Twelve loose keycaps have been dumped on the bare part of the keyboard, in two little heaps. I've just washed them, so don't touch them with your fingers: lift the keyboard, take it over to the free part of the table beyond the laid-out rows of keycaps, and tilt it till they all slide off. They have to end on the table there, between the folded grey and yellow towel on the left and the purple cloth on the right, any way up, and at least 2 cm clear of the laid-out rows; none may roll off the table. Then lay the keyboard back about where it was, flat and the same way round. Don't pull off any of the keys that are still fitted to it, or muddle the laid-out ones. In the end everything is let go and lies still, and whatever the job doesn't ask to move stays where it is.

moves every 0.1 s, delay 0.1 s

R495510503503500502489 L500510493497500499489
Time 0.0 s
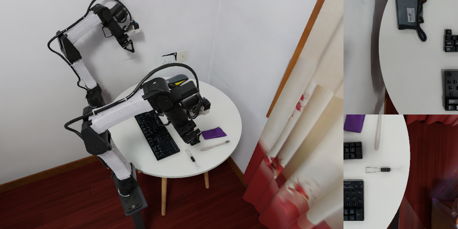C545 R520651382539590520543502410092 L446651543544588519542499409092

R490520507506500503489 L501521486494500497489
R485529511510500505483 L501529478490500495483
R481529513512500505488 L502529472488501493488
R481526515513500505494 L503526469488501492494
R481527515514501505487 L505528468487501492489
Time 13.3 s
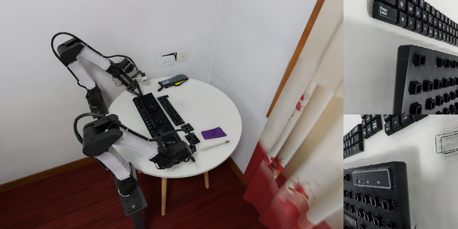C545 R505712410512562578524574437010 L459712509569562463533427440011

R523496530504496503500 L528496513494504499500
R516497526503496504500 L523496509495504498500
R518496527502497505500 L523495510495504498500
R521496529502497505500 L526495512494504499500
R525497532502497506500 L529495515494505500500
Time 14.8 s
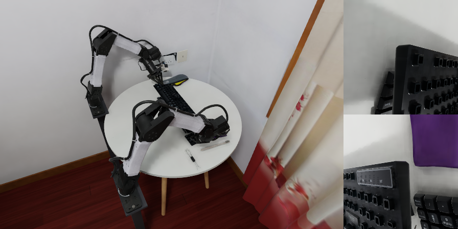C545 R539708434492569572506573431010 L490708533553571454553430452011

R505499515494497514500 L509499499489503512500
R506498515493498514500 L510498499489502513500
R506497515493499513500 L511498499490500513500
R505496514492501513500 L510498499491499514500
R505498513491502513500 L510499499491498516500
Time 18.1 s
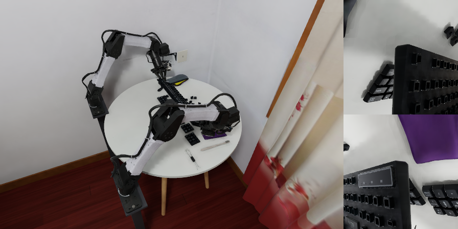C545 R541703436478576561485559421010 L492703534536578448572442463011

R462492480511496488500 L470490467503505485500
R462495479511496489500 L470495466502506485500
R462497479511496488500 L471497465502506484500
R459498477511496488500 L467498463502507484500
R470494484510496491500 L476495470501506487500
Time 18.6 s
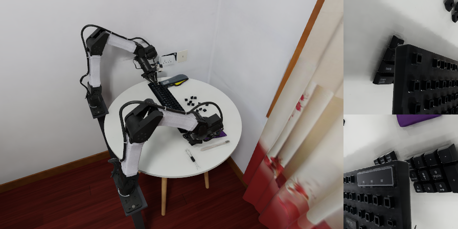C545 R527704427491574567498567426010 L479704525549575455560434456011

R470497485510496491500 L477497470501507487500
R468501484511495489500 L475501468502507485500
R460505478511495489500 L468505463502507485500
R467501484510495492500 L474502468500507487500
R468504485510495491500 L475504469500507487500
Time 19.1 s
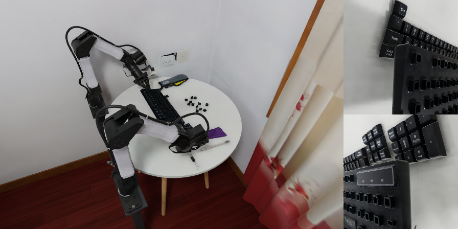C545 R515708418501570571508571430010 L468707517558571460550430449011

R467507485511495490500 L474508469501508486500
R462511481511495490500 L469511465501508486500
R464514483511494491500 L471514467501508487500
R468514486510494491500 L476514470500508488500
R471513490510494493500 L479513473499508490500
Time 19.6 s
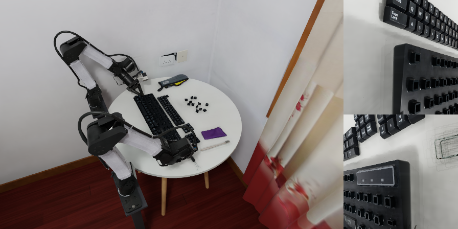C545 R505714411510565576519573435010 L459713510567564463538428443011

R478506495508495495500 L485507478498507492500
R482505497508495497500 L488506481497507494500
R484505498507495498500 L491506483497507494500
R484505498507495500500 L491506484496507495500
R484507500506496501500 L491508484496506497500
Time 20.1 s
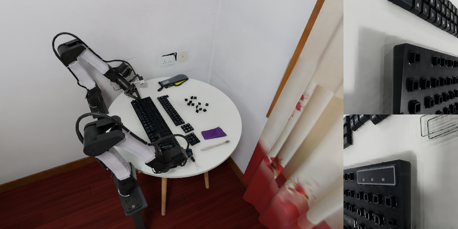C545 R501718408513562577525573437010 L455718507570562464533427440011

R486509501506496502500 L493508486496506497500
R486509501505496503500 L493508486496506498500
R485509500505497504500 L492509487495506499500
R486507499505497504500 L492508488495506499500
R487507498505497504500 L491507489495506498500
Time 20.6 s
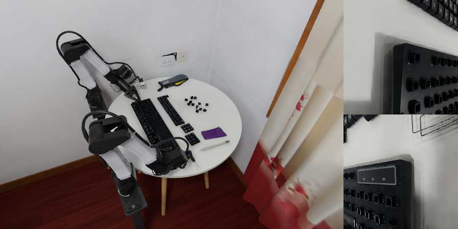C545 R501721408513562578527573437010 L455721507570562463533427440011

R488506498505497504500 L492505491496505498500
R488503499505497503500 L492503491496505497500
R489502499504498503500 L492501492496504497500
R489501499504498503500 L492500491496503497500
R489501499504498503500 L493500492496503497500
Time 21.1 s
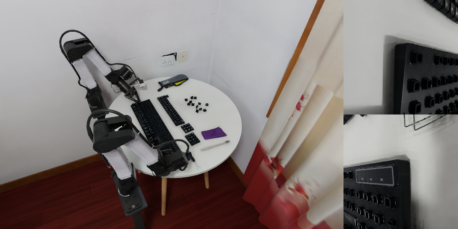C545 R501723407512561578526574438010 L454723506568562461533427440011

R489500499504498503500 L493500492496503498500
R490500499504499503500 L493500492496503498500
R490500499504499503500 L493500492496503498500
R490500500504499503500 L493500492496503498500
R490500500504499503500 L493500492496503498500
R490500499504499503500 L493500492496503498500
R490500499504499503500 L493500492496503498500
R490500500504499503500 L493500492496503498500
R490500499504499503500 L493500492496503498500
R496499499504499503506 L497499498496503498505
R503498498504499503506 L500498504496503498505
R508496497504499502509 L502496509496503497508
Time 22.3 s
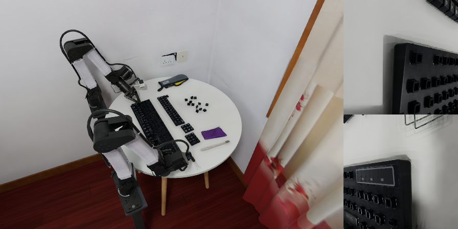C545 R501723407510561579526575439014 L454723506568562460532426441015

R512495494503500500506 L502495513499502497505
R511490491502500498509 L500490515501500497508
R511487488500502497507 L499486517504499497506
R510476489499502495532 L499475517505498496531
R511466489498503493529 L500464518507497495529
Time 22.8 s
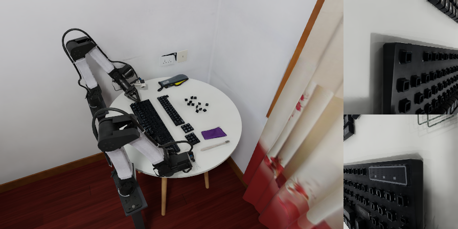C545 R500719408501557582522580445034 L454719505564558450530421447033

R513460487496504491540 L500456518509495496540
R511459486494505492538 L498456519511494498538
R511467486493506492523 L499465519511493499523
R512476486493506492506 L500474520511493499506
R512492486493507494500 L499491520509492501500
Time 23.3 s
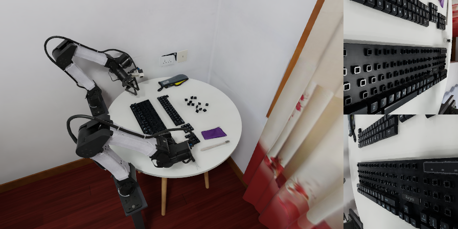C545 R499699409501553585526582449090 L454699503566554448524419447091

R512503486492507495500 L498502520509492502500
R512509486492507497500 L498508519508492503500
R512510485492507497500 L498509519508492504500
R513510485492507497500 L498509519508492504500
R512510485491507497500 L498509519508492503500
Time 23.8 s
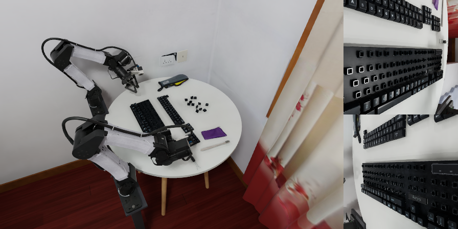C545 R499696409502552585527582450090 L454696504567553448523419446091

R510510487492506497500 L498509519508492504500
R508509489492505497500 L498509516507494504500
R506507492494503498500 L498509513505495504500
R504506495495502498500 L498506509504497502500
R502504497497501499500 L499504505503498501500
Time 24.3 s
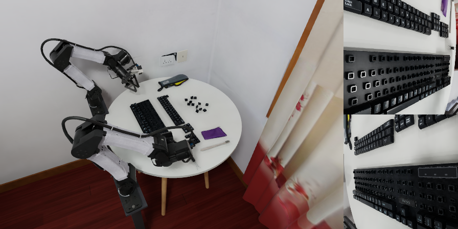C545 R501698406507556582526579444090 L454697507568557455527422443091

R501502499 L499503502
hold
hold
hold
hold
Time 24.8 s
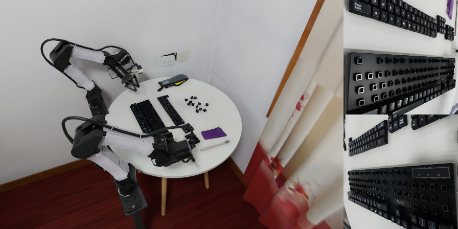C545 R501699405508559581526577442090 L453698508568559457529424442091

L499501498
L499501498
L499501498
L499502498
hold
hold
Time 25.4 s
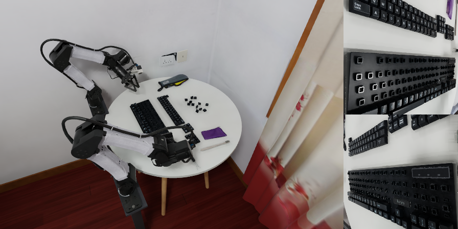C545 R501699405508559581526577442090 L453698508568559457529424442091

hold
hold
hold
hold
hold
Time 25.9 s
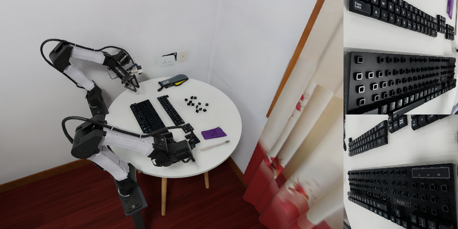C545 R501699405508559581526577442090 L453698508568559457529424442091

hold
hold
hold
hold
hold
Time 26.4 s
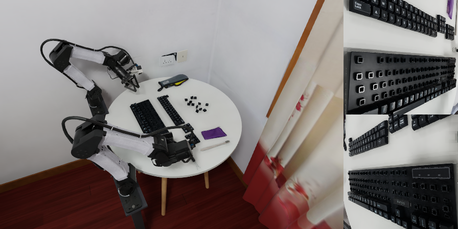C545 R501699405508558581526577442090 L453698508568559457529424442091

hold
hold
hold
hold
hold
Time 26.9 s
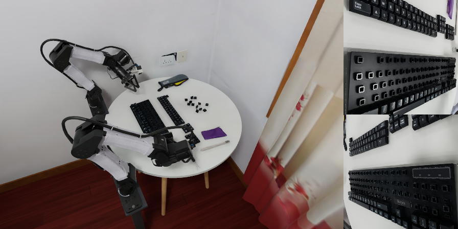C545 R501699405508558581526577442090 L453698508568559457529424442091

done
